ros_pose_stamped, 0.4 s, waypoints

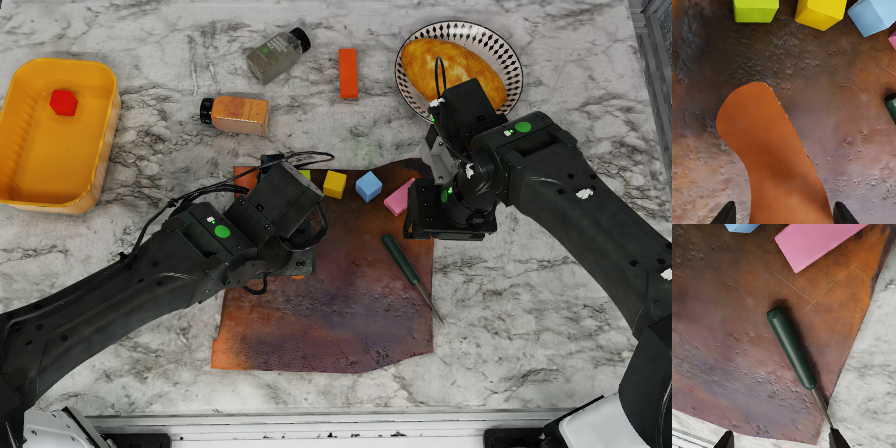R 279 -130 115, -1 28 -96, 6 -96 -28, 45. L 263 43 93, 30 -27 -92, -8 -96 25, 48. Camera 4 3 863, 36 -2 -93, -1 -100 2
right_pose: {position: {x: 0.2792, y: -0.1304, z: 0.1150}, orientation: {x: -0.989, y: -0.031, z: 0.000, w: 0.143}}
right_gripper: {position: 0.0449}
left_pose: {position: {x: 0.2630, y: 0.0433, z: 0.0934}, orientation: {x: 0.978, y: -0.017, z: 0.157, w: 0.133}}
left_gripper: {position: 0.0476}

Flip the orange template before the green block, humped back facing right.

right_pose: {position: {x: 0.2481, y: -0.1383, z: 0.0896}, orientation: {x: -0.960, y: -0.240, z: 0.139, w: -0.037}}
right_gripper: {position: 0.0460}
left_pose: {position: {x: 0.2562, y: 0.0392, z: 0.0390}, orientation: {x: 0.986, y: -0.085, z: 0.140, w: 0.015}}
left_gripper: {position: 0.0048}
